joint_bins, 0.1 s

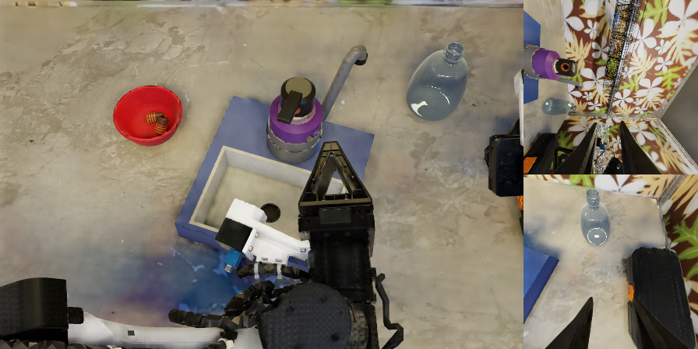R joints -2 69 48 -28 4 -5, 335 -320 142, 63 -9 -77, 1 -99 12, 50. L joints -77 111 62 73 -77 -78, 259 -72 257, 100 0 9, -9 17 98, 30. Camera 4 0 696, 48 0 -88, 0 -100 0

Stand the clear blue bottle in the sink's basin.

129 136 137 126 128 131 134 128 128 128 128 128 128 82
